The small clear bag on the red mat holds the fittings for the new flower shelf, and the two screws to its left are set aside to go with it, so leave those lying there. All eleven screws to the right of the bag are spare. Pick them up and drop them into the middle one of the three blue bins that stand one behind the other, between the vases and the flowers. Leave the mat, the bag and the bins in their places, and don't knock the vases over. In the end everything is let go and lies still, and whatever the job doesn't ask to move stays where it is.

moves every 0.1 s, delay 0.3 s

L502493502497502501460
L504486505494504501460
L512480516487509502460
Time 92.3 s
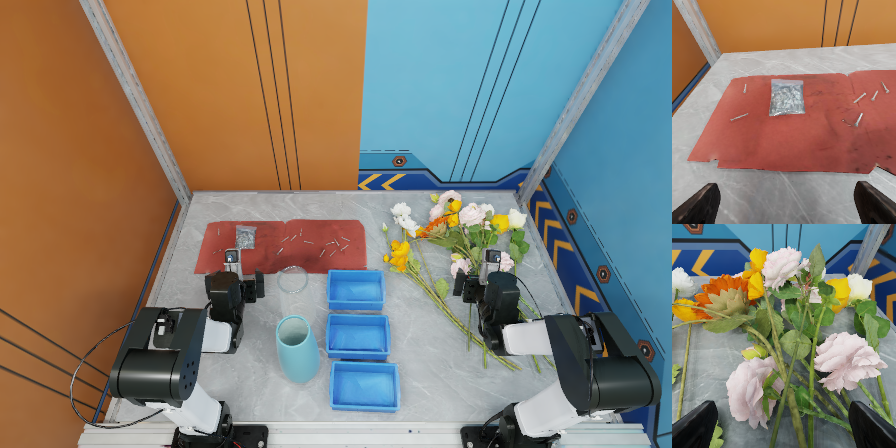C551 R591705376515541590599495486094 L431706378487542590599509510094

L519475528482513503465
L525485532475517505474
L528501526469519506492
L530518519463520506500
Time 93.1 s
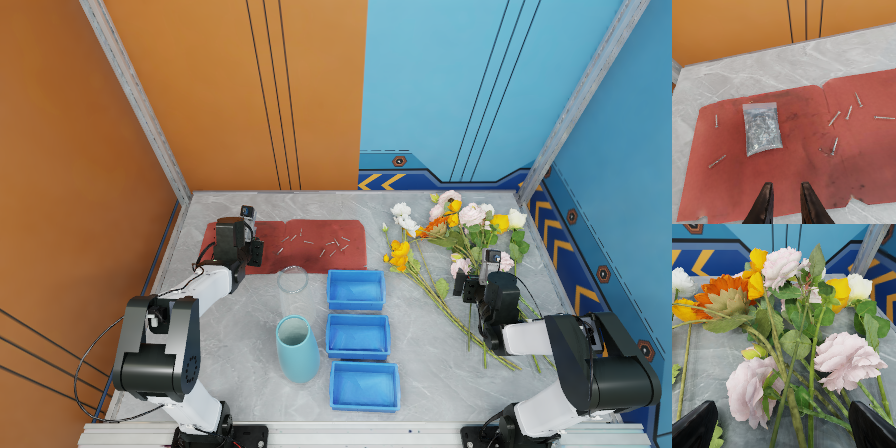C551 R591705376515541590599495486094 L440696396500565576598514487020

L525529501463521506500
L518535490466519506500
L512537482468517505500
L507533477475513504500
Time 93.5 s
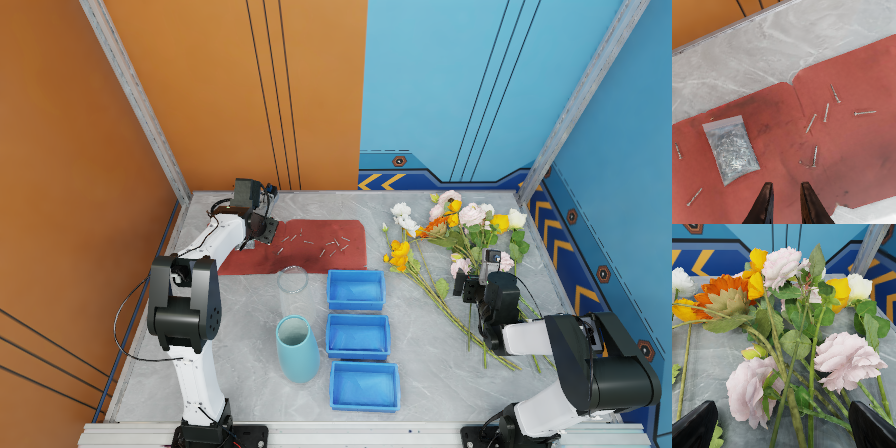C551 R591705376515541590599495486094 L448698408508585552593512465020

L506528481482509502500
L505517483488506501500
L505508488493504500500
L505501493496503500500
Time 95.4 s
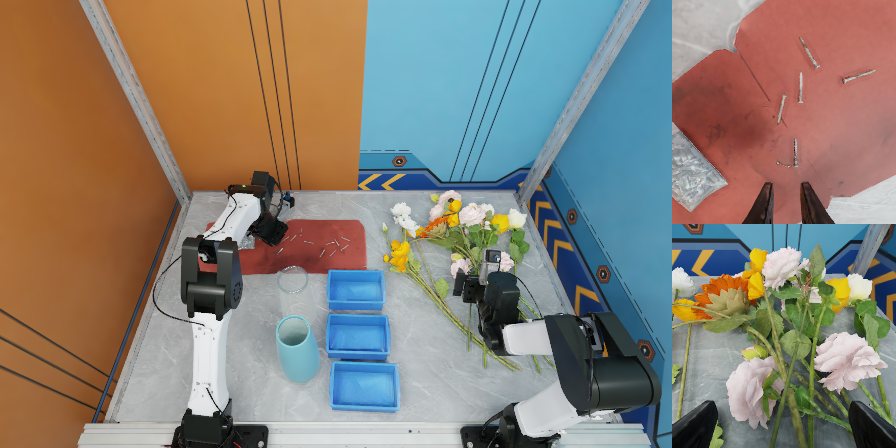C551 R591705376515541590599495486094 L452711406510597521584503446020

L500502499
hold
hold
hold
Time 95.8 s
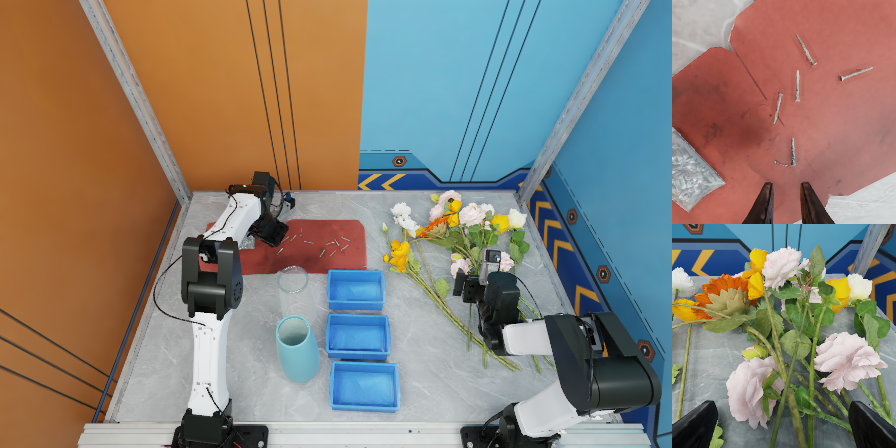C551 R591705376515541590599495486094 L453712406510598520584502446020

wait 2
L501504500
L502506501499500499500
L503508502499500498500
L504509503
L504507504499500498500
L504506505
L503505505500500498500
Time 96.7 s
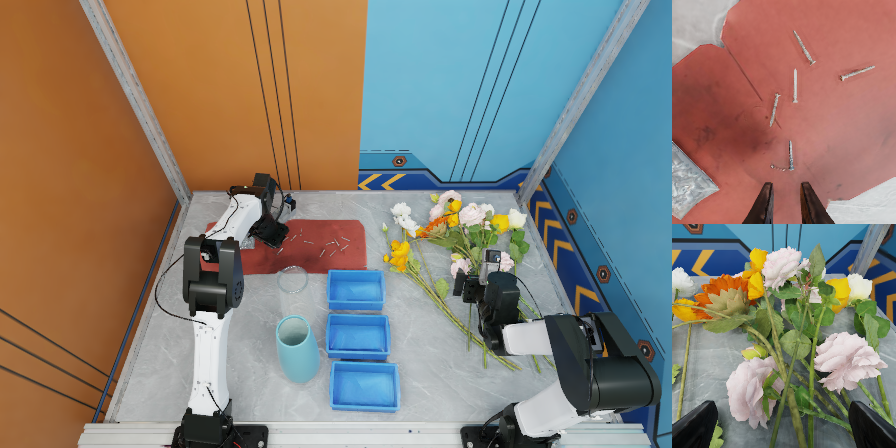C551 R591705376515541590599495486094 L453714405511598518584501446020

L503506502
L503507502499500498500
L503507502
L502507502
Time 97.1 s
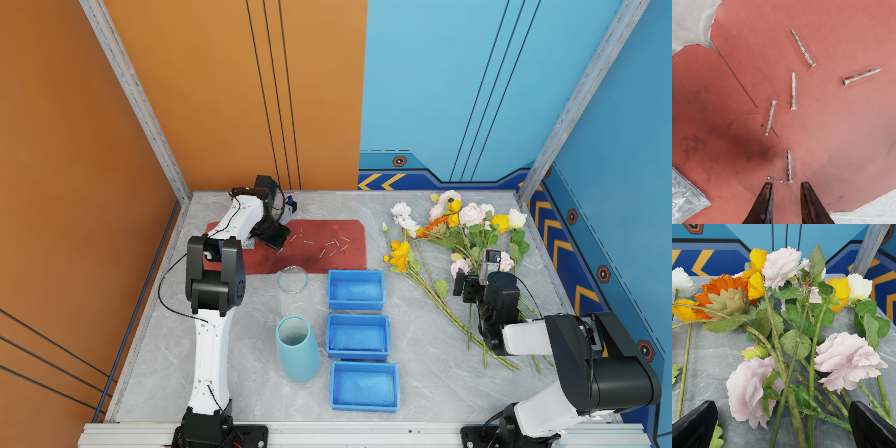C551 R591705376515541590599495486094 L454717406512598516584499445020

L501507501499500499500
L501507501
L500510501498500500500
L500507501
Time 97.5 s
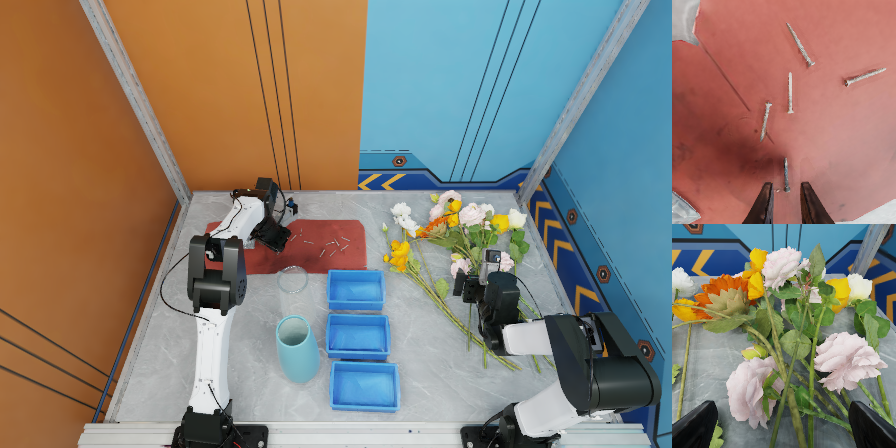C551 R591705376515541590599495486094 L454719406513598515584497445020

L500506501
L500506499
L500506498499500500500
L500509498498500500500
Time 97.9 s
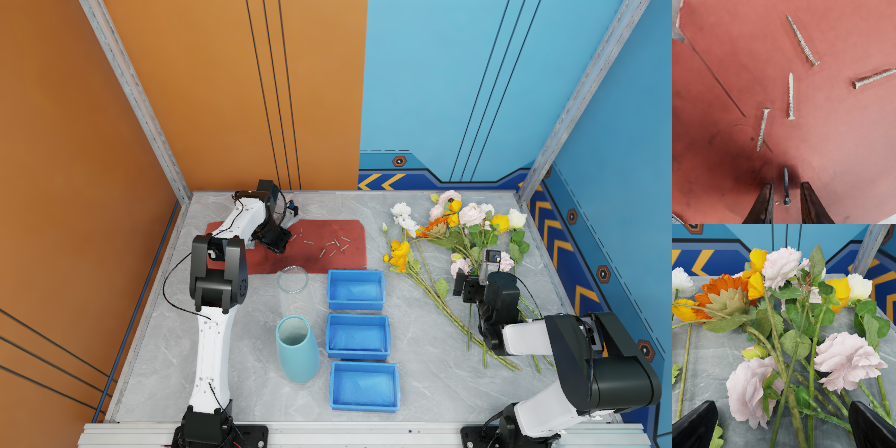C551 R591705376515541590599495486094 L455722406514598513584496445020

L499512497
L499513496497500500500
L500500500500500500500
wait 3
L500506499499500500500
L500512497497500500500
L500511497497500500495
L500511497497500500495
L499511496497500500494
L500511496497500500494
L500511495497500500495
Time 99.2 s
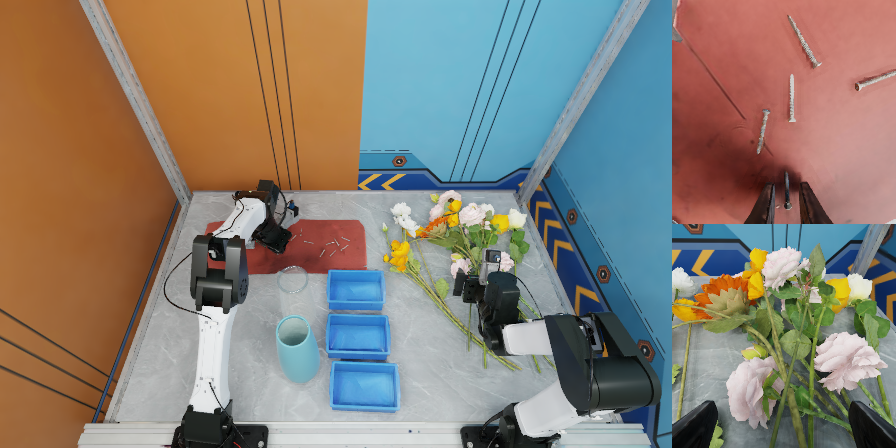C551 R591705376515541590599495486094 L455722406514598513584496445016

L500511495497500500495
L500511495497500500495
L499511495497500500495
L500511494497500500500
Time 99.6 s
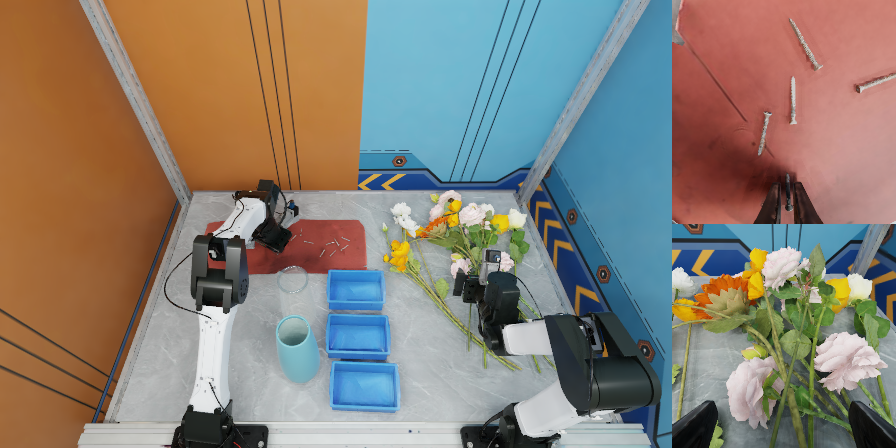C551 R591705376515541590599495486094 L455722407514598513583496445009

L500511494497500500500
L500511494497500500500
L499511494497500500500
L500493496498500500500
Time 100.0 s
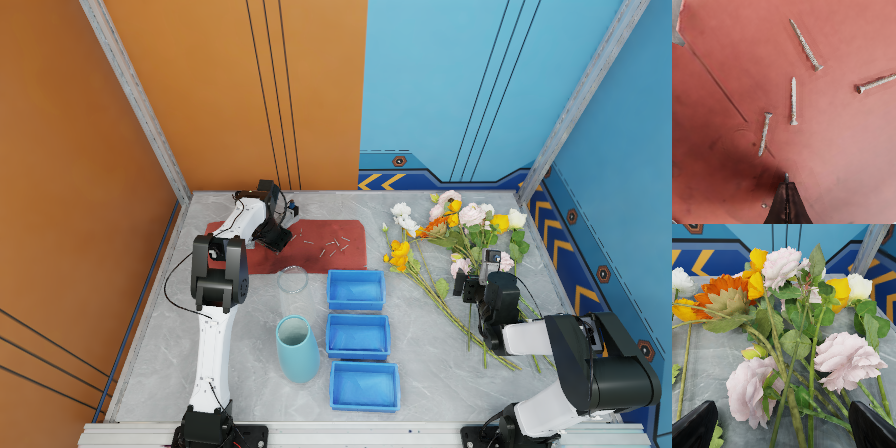C551 R591705376515541590599495486094 L455722407514598513583496445001

L500476497500500500500
L498463496
L497453496
L495451494
L493450492
L494455492
L495456495503500500500
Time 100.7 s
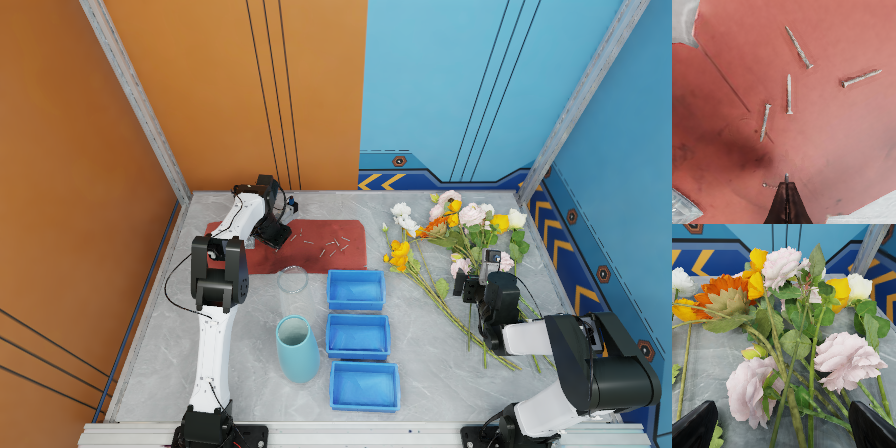C551 R591705376515541590599495486094 L455716406513599511583495445001

L496461498504500499500
L496466499505499499500
L496472499504499499500
L495474499504499500500
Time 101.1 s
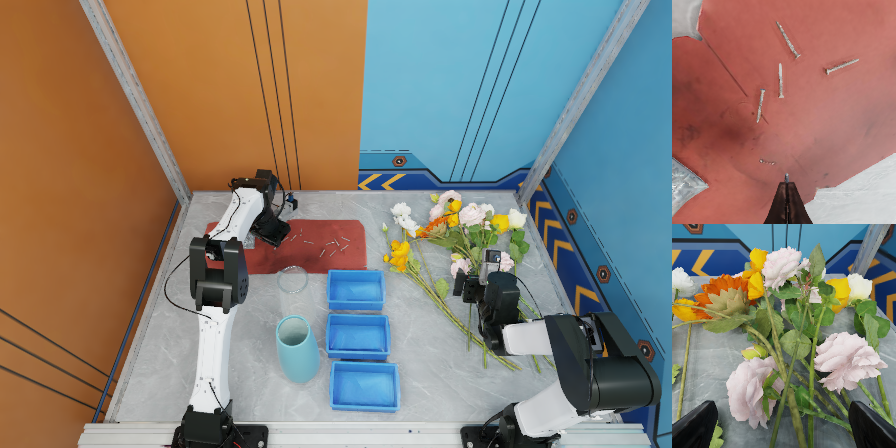C551 R591705376515541590599495486094 L454712404513599508583494444001

L495473500505499500500
L495473501505499500500
L496473502505499500500
L496473502505499500500
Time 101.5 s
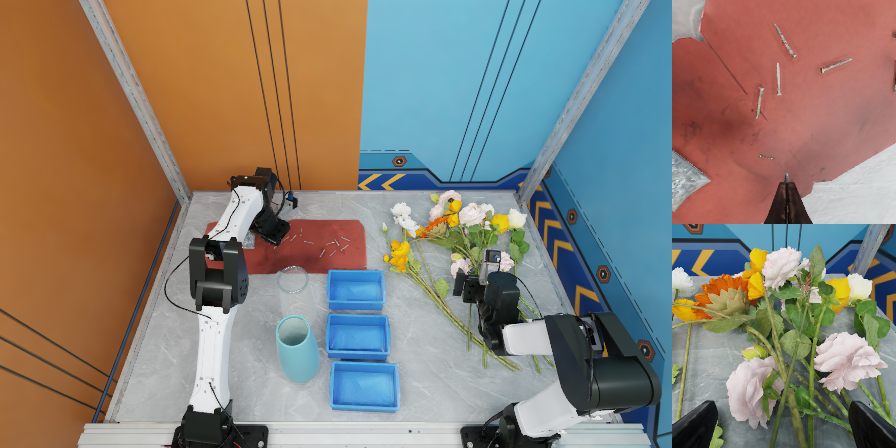C551 R591705376515541590599495486094 L455711404513599508583493444001

L496473502506499500500
L496474502506499500500
L496475502505499500500
L496475502505499500500
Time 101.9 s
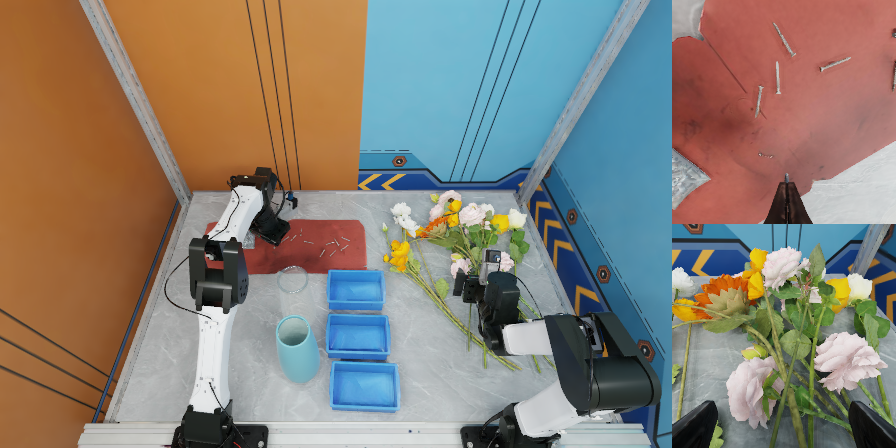C551 R591705376515541590599495486094 L455710403513599507583493444001

L495475502505499500500
L496475502506499500500
L496475502506499500500
L496475502506499500500
L496475502506499500500
L496475502506499500500
L496477503505499500500
L496484503504499500500
L496494502
L496499501
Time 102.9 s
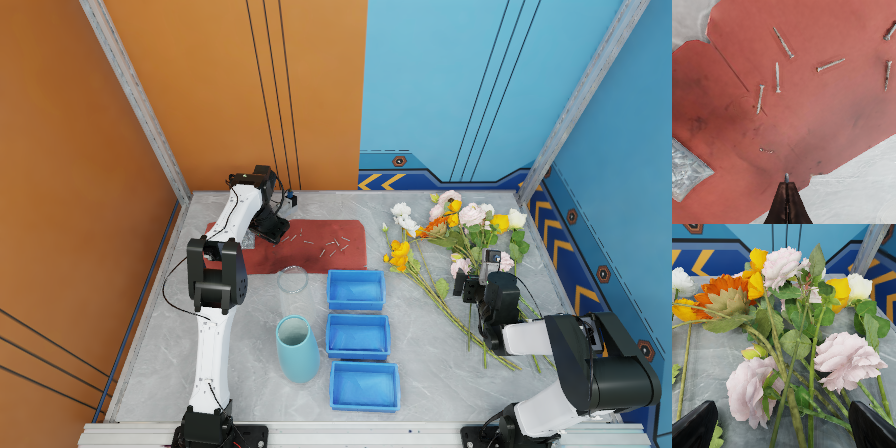C551 R591705376515541590599495486094 L455707403514599510583494444001

L497500501
L497500501
L497500501
L504491497502499499500
L512483494505499498500
L531474485509498497500
L548466481513498496500
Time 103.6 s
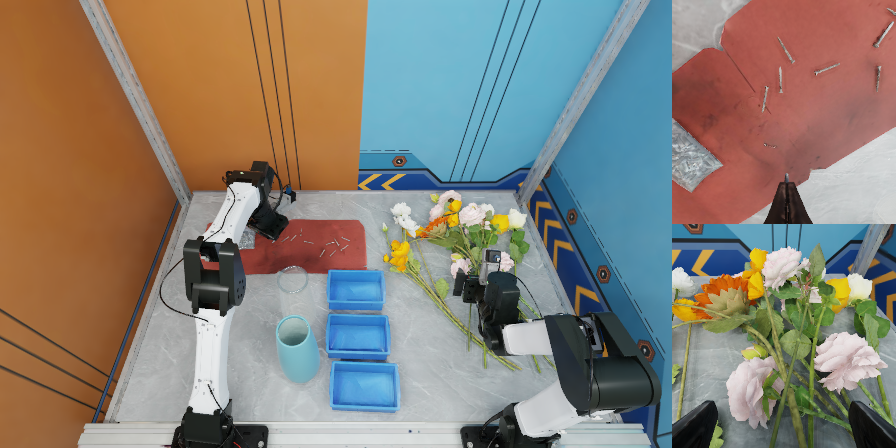C551 R591705376515541590599495486094 L454704404514598512583495444001

L566465476513498496500
L572468477512497496500
L568476475507495498500
L562483472502492501500
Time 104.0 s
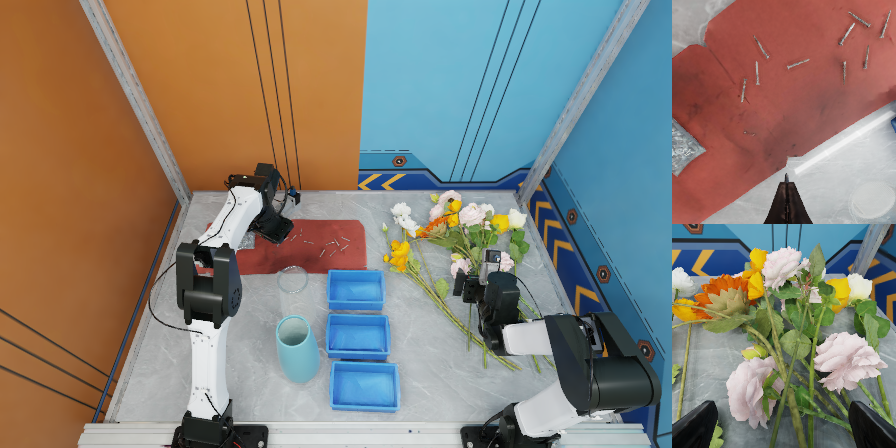C551 R591705376515541590599495486094 L462697396516597517583496444001

L558488467498491503500
L556489461496491505500
L553489456494492506500
L549493452492492507500
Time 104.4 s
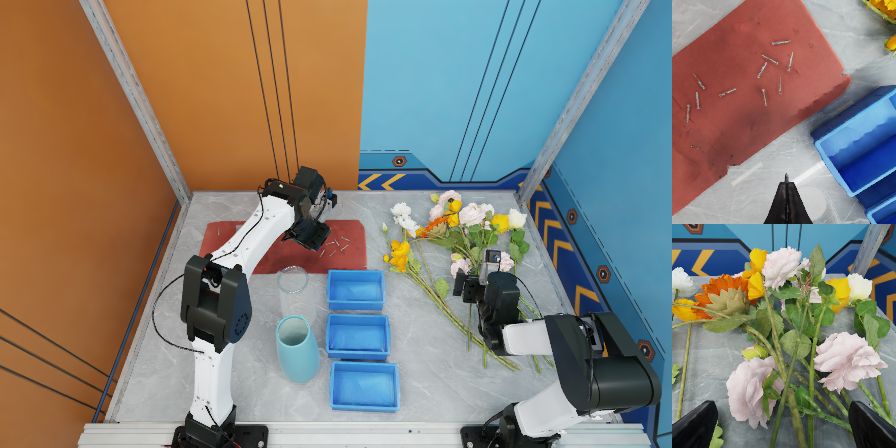C551 R591705376515541590599495486094 L486688385519595523581498442001

L541507445489492509500
L535521440487491512500
L521541436485492514500
L511551437486492513500
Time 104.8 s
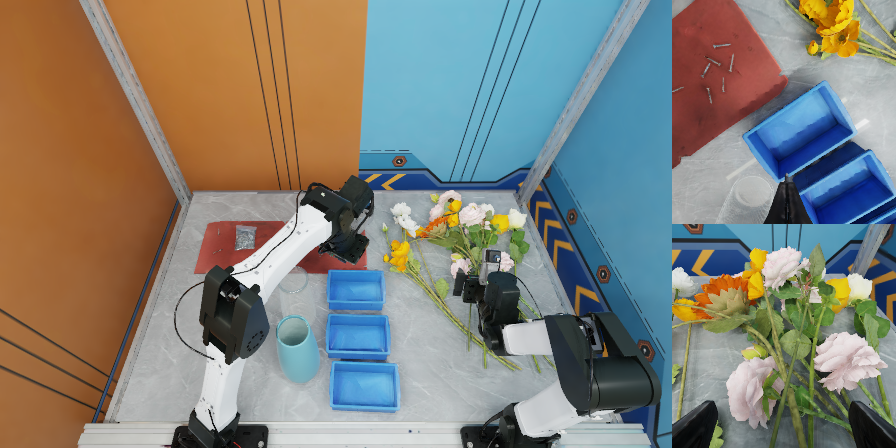C551 R591705376515541590599495486094 L507681370518596521582497443001

L494564446487492513500
L486562457490493510500
L489551476496494504500
L494545488498495500500
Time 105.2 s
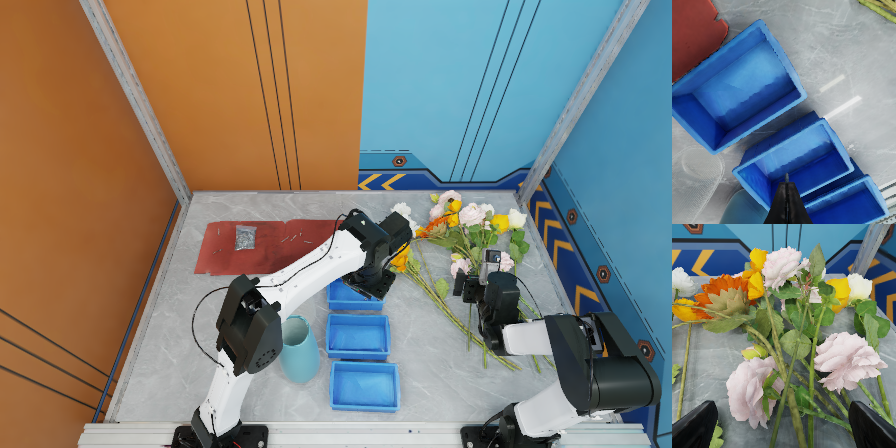C551 R591705376515541590599495486094 L514695345503600504584499445001

L501536497500496498500
L504531500501497498500
L505520502
L503513501
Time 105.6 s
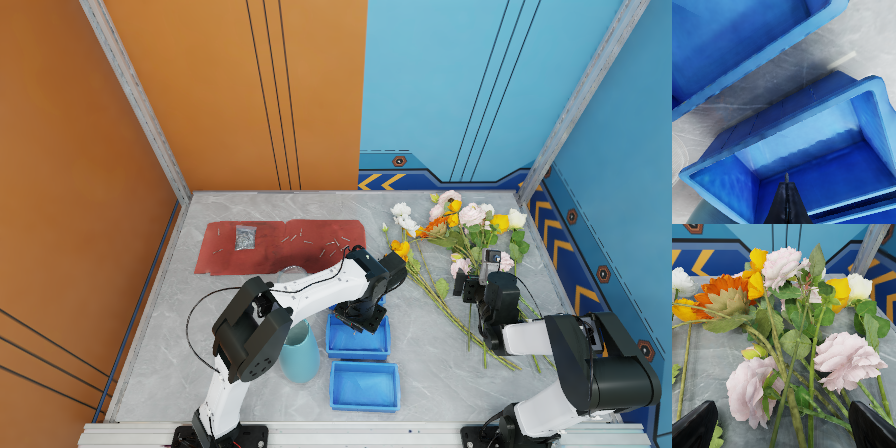C551 R591705376515541590599495486094 L509709337497600498586501448001

L501509501
L499508499
L498508498498499503500
L497508497498499503500
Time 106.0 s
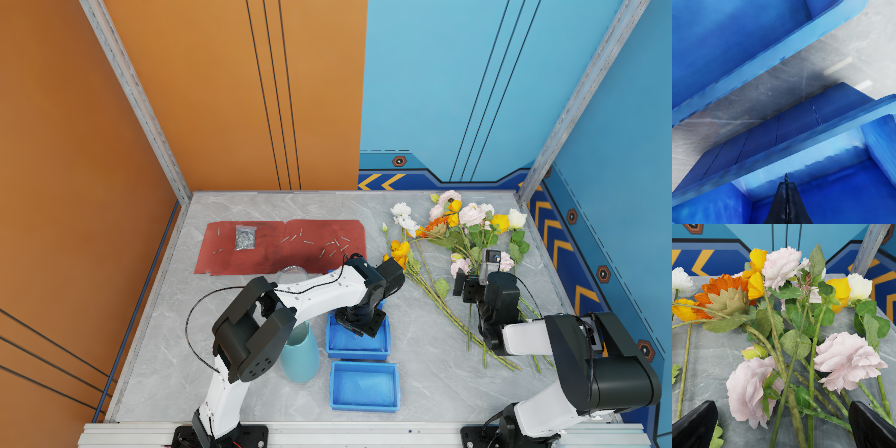C551 R591705376515541590599495486094 L510713338501600500586499449001

L497508496498499503500
L497508497498499503500
L497508497498499503500
L496508497498499503500
L497508496498499503500
L497508496498499503500
L496508496498499503500
L496508497498499503500
L496508496498499503500
L496508496498499503500
L496508496498499503500
L496508496498499503500
L496508496498499503500
L497507497498499503500
L497506498498499503500
L498506499
L498506499
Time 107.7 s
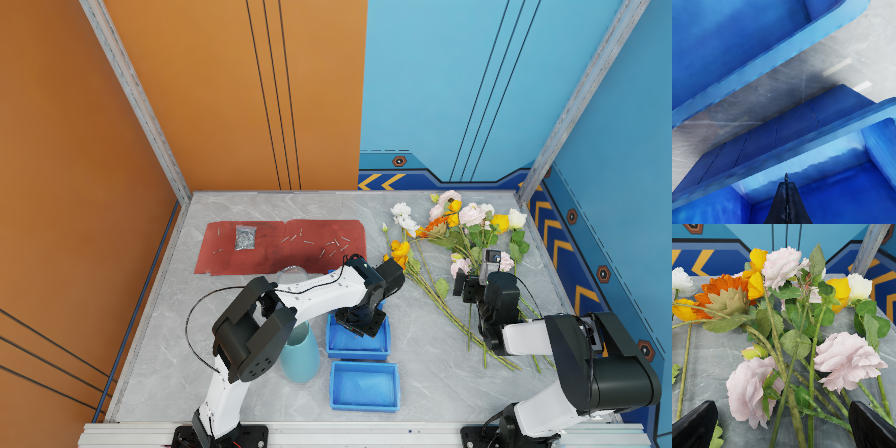C551 R591705376515541590599495486094 L510714338501600500586499450001

L498506499
L498506499
L498506499499500502519
L498506499499500502519
L499504499499500502513
L499503499
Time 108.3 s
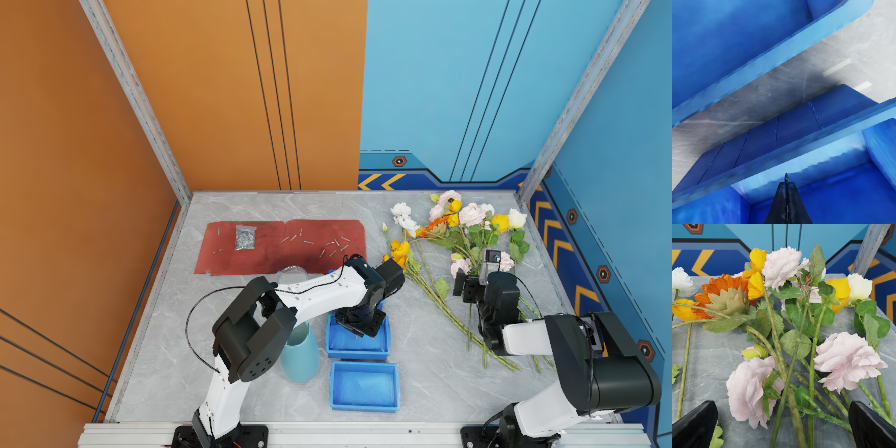C551 R591705376515541590599495486094 L510714338501600500587499450007

L499503499
L499503499
L501489500
L502476501501500501500
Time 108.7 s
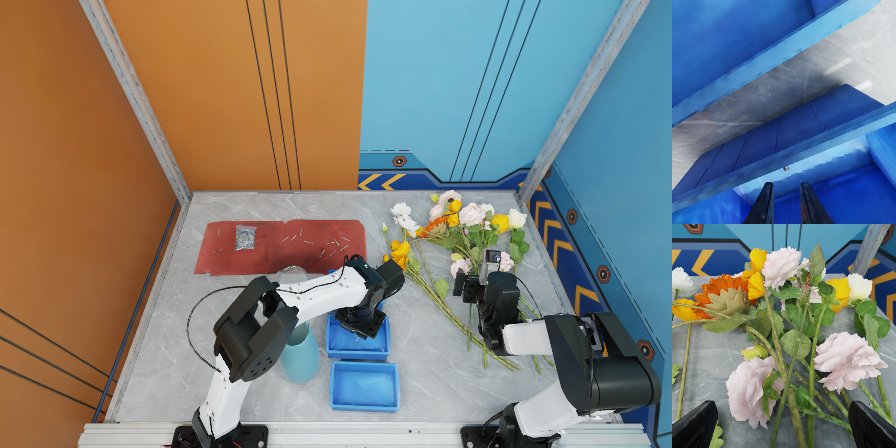C551 R591705376515541590599495486094 L510715338500600499587499450020

L511454512503500499500
L518440521505499498500
L513445542507499498500
L501461556506499500500
L479488566505499503500
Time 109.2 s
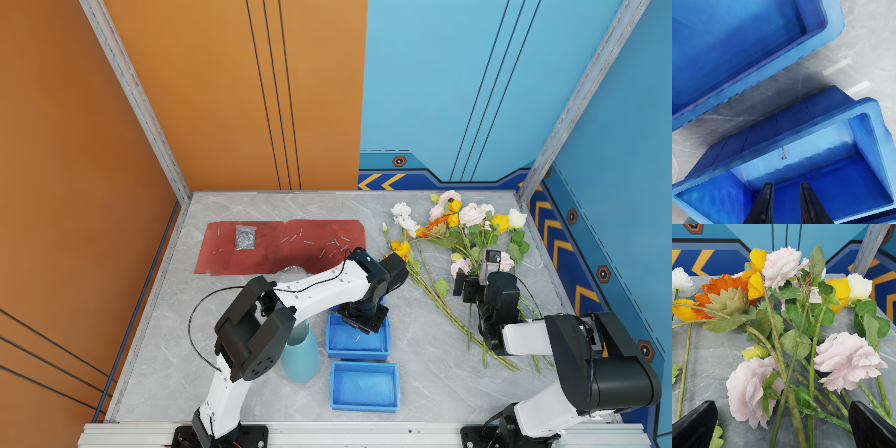C551 R591705376515541590599495486094 L513706340502600500587499450020

L465503573506499503500
L457511571508500502500
L460511571511502499500
L463514572514503496500
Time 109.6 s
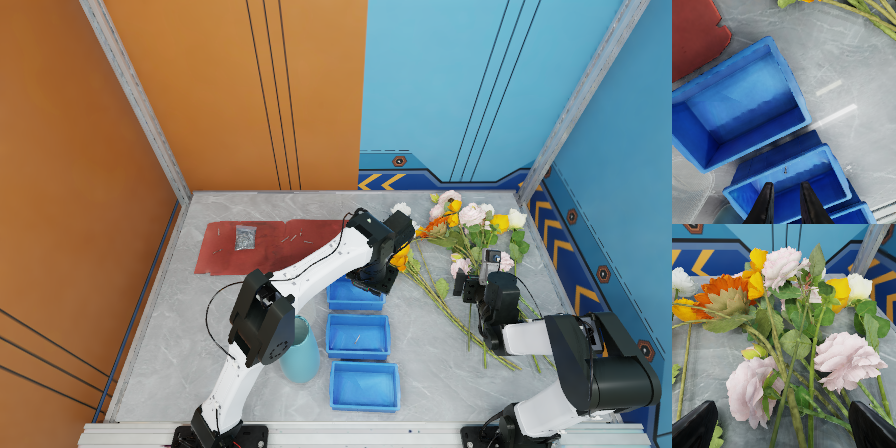C551 R591705376515541590599495486094 L517694358508599508588497453020

L464519574516504495500
L463528571516504494500
L465531570517503494500
L474532561517504493500
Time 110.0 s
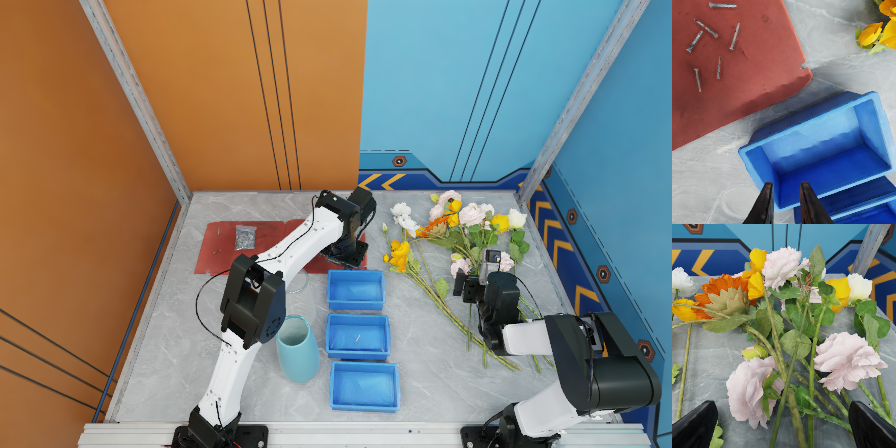C551 R591705376515541590599495486094 L501698378508599515590499457020

L483530555517504493500
L495525542514505494500
L502520534512504495500
L506511524509504496500
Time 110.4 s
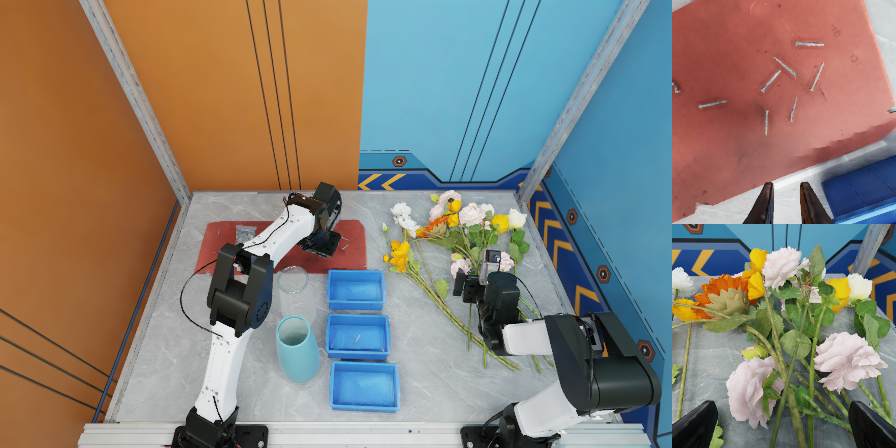C551 R591705376515541590599495486094 L485711397511596526591501459020

L506504517507503497500
L504499513506502497500
L502498511505502498500
L501498510505502498500
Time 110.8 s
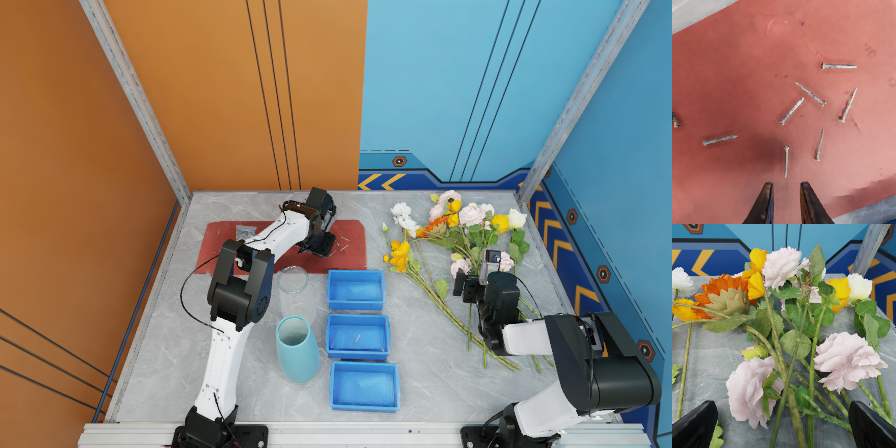C551 R591705376515541590599495486094 L486716402514594530590500457020

L501499509504502498500
L501499509504501498500
L500498509504501499500
L500498509504501499500
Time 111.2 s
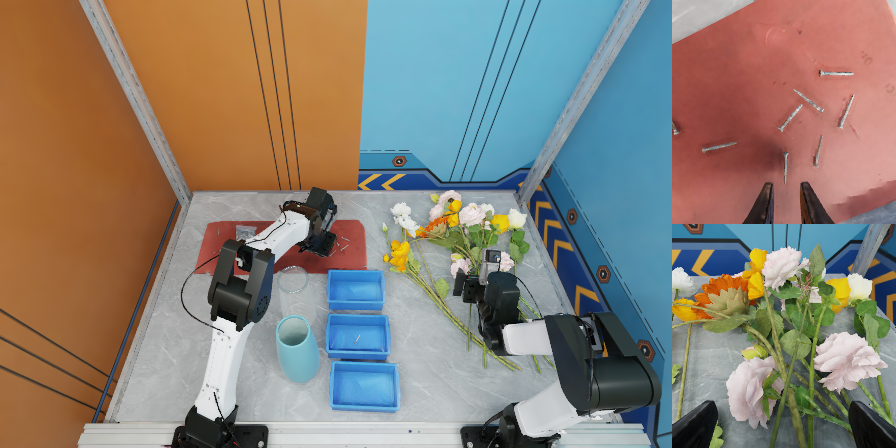C551 R591705376515541590599495486094 L486716403515594531590500456020

L500498509504501499500
L500498509504501499500
L500498509504501499500
L500498509504501499500
L500499508504501499500
L500500506
L500500503
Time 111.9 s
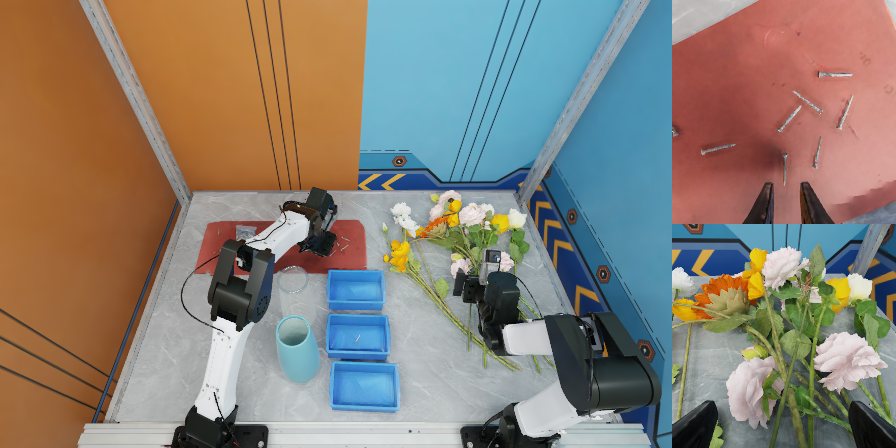C551 R591705376515541590599495486094 L486716403516593532590500456020

hold
hold
hold
hold
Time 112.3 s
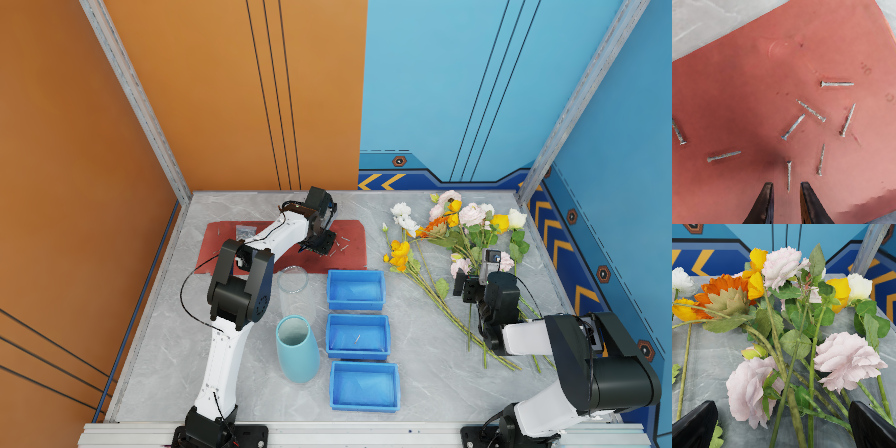C551 R591705376515541590599495486094 L486716405516592534589501455020

L501503501
L502505503499500499500
L503506503
L503508503
L504506505499501499500
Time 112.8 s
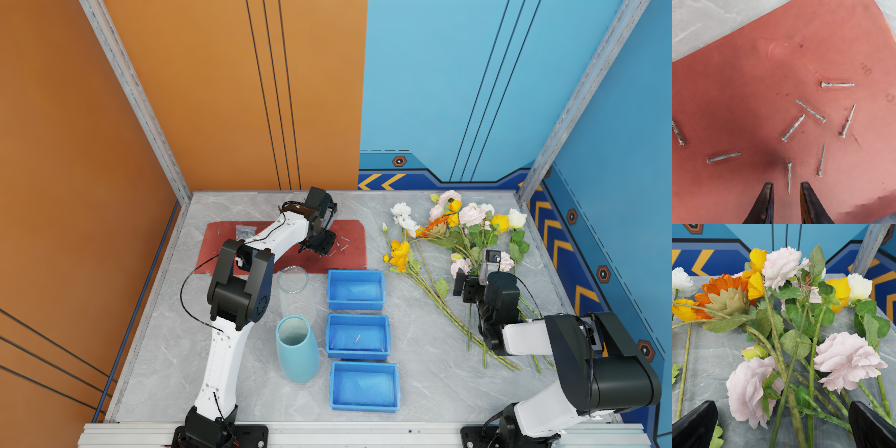C551 R591705376515541590599495486094 L486716405517592535589501455020

L504501506
L504500506
L503500505500500499500
L502501505
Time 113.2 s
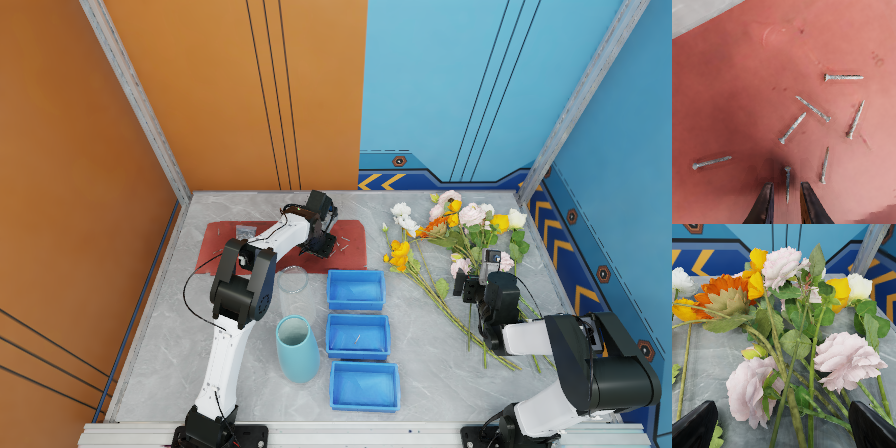C551 R591705376515541590599495486094 L487720404516593532589500455020

L502503504
L502501504
L502503503500500500500
L501506501498500500500
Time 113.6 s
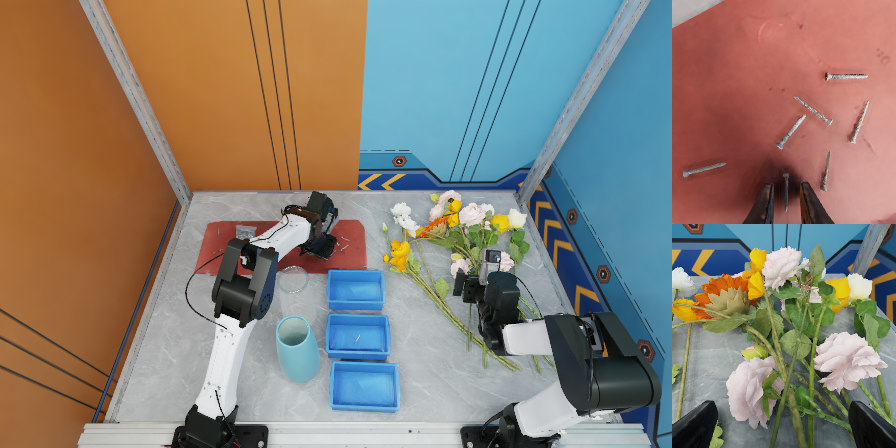C551 R591705376515541590599495486094 L487722404517594531589499454020

L500508501
L500500500500500500500
L500500500
hold
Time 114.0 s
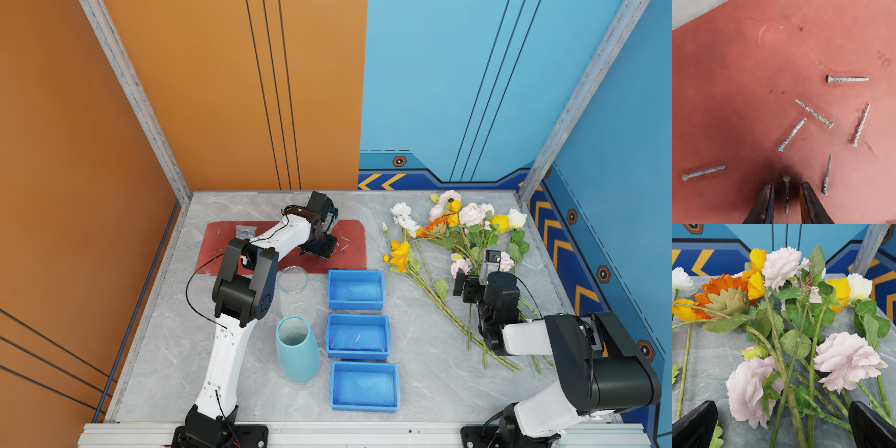C551 R591705376515541590599495486094 L487722405517593532589499454020

hold
L499506499499500501500
L499512497498500501500
L499511498498500501495
L499511497498500501495
L499511496497500501494
L499511496497500501494
L499511495497500501495
